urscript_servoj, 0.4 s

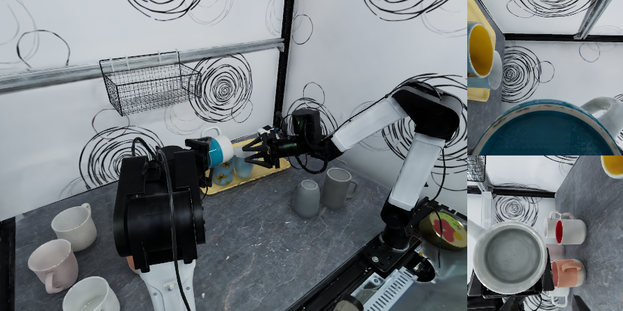R joints 14 90 39 37 -40 76, 378 -92 199, 55 82 -18, -2 -19 -98, 41. L joints -24 105 51 53 34 -90, 415 19 219, 53 -85 -1, 2 0 100, 86. Camera -140 326 615, 69 -49 -54, -58 -82 0
servoj([0.2501, 1.5708, 0.6867, 0.6516, -0.7054, 1.3314]) # right
rq_move(145) # right
servoj([-0.4169, 1.8378, 0.8866, 0.9202, 0.5883, -1.5662]) # left
rq_move(23) # left

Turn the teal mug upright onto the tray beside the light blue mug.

rq_move(147) # right
servoj([-0.4175, 1.8347, 0.8868, 0.9400, 0.5839, -1.5613]) # left
rq_move(133) # left
